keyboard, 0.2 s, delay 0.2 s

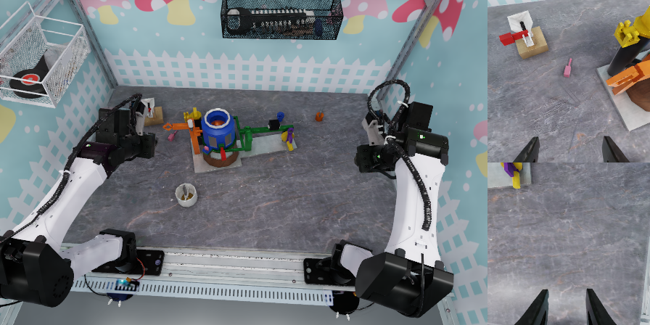R 326 615 420, -5 87 49, 100 1 10, 32. L -281 658 519, 10 68 72, 99 2 -16, 51. Camera 845, 1 83 56, 100 -1 0

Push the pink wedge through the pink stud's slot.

L> a12 f19 w13 k1 e2 x8
